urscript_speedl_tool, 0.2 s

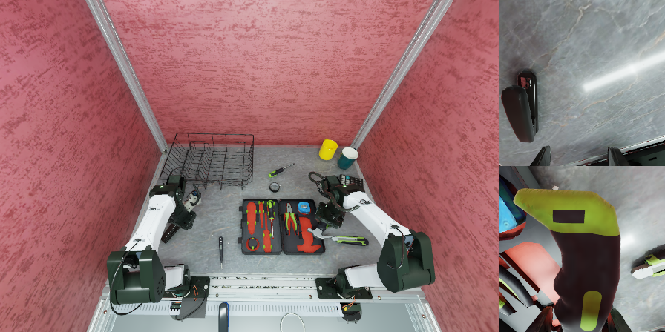R 320 810 341, -1 100 1, 87 1 -49, 43. L -253 784 321, 0 100 1, 90 1 -43, 43. Camera 898, 1 78 62, 100 -1 0

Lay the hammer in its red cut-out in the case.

speedl(in_tool([-0.081, -0.064, -0.001, 0.05, 0.05, -0.69]), a=5) # right
rq_move(255) # right
speedl(in_tool([0.000, 0.000, 0.000, 0.00, 0.00, 0.00]), a=5) # left
rq_move(144) # left
